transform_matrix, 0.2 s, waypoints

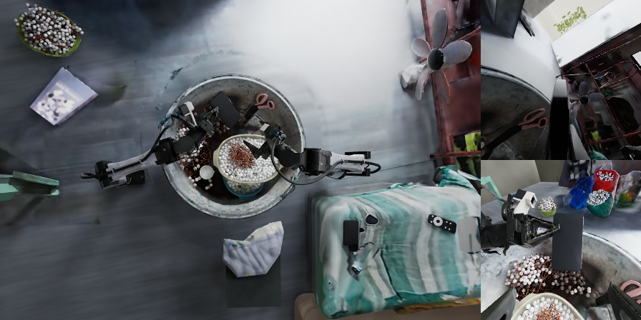R 134 -108 475, 62 71 -32, 71 -69 -16, 89. L 232 28 426, 77 -63 -7, -29 -45 85, 17. Camera 6 -1 1635, 3 -4 -100, -6 -100 4
right matrix: 0.334 0.707 0.624 0.134 0.128 -0.690 0.713 -0.108 0.934 -0.158 -0.321 0.475; gripper: 0.089
left matrix: 0.569 -0.290 0.770 0.232 0.629 -0.449 -0.634 0.028 0.529 0.845 -0.073 0.426; gripper: 0.017

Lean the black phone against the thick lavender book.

right matrix: 0.355 0.673 0.649 0.129 0.156 -0.727 0.668 -0.130 0.922 -0.136 -0.363 0.456; gripper: 0.090
left matrix: 0.501 -0.379 0.778 0.249 0.575 -0.526 -0.626 0.075 0.646 0.762 -0.045 0.465; gripper: 0.000
